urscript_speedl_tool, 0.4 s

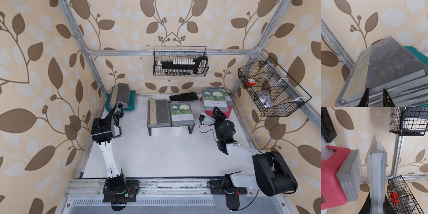R 344 657 517, 7 -4 100, 0 -100 -4, 12. L -344 779 655, -9 -2 100, 86 50 9, 19. Camera 887, -1 77 63, 100 1 0

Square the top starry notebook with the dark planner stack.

speedl(in_tool([-0.226, -0.051, 0.121, 0.03, 0.03, -0.04]), a=5) # right
rq_move(255) # right
speedl(in_tool([0.043, 0.029, -0.110, -0.02, -0.06, 0.17]), a=5) # left
rq_move(205) # left
